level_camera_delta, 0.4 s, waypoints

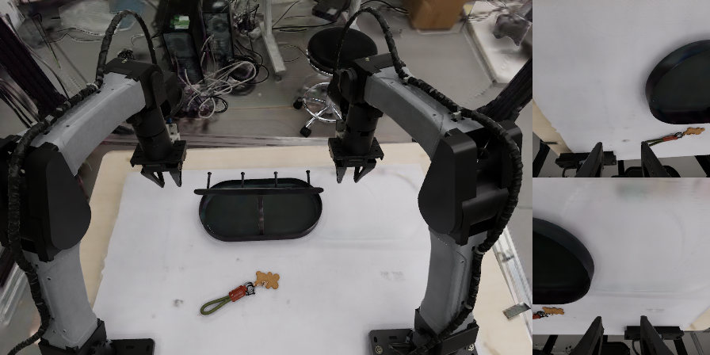R 181 593 362, 0 97 -26, 100 1 4, 35. L -210 588 348, 4 97 -24, 100 -4 3, 35. Camera 706, 0 85 52, 100 0 0

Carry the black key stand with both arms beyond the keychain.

done
